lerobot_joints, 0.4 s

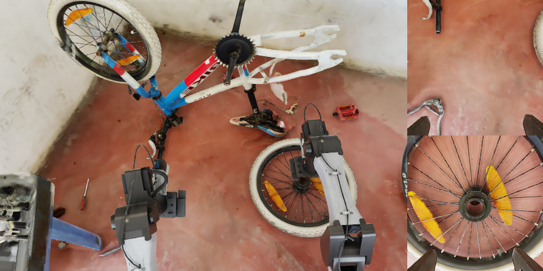R joints 6 121 118 -79 0 -1, 435 -159 162, 14 2 -99, 13 -99 -1, 75. L joints 13 76 99 -84 6 12, 272 256 324, 50 1 -87, 0 -100 -2, 92. Camera -8 1 1117, 52 18 -84, 10 -98 -15
{"right_j1.pos": 6.4, "right_j2.pos": 121.0, "right_j3.pos": 118.2, "right_j4.pos": -79.0, "right_j5.pos": -0.4, "right_j6.pos": -0.7, "right_grip.pos": 81, "left_j1.pos": 13.1, "left_j2.pos": 75.9, "left_j3.pos": 99.3, "left_j4.pos": -84.0, "left_j5.pos": 5.8, "left_j6.pos": 12.0, "left_grip.pos": 100}

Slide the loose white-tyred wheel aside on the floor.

{"right_j1.pos": 7.3, "right_j2.pos": 125.4, "right_j3.pos": 123.5, "right_j4.pos": -81.1, "right_j5.pos": 0.1, "right_j6.pos": 0.1, "right_grip.pos": 80, "left_j1.pos": 13.1, "left_j2.pos": 75.9, "left_j3.pos": 99.3, "left_j4.pos": -84.0, "left_j5.pos": 5.8, "left_j6.pos": 12.0, "left_grip.pos": 100}
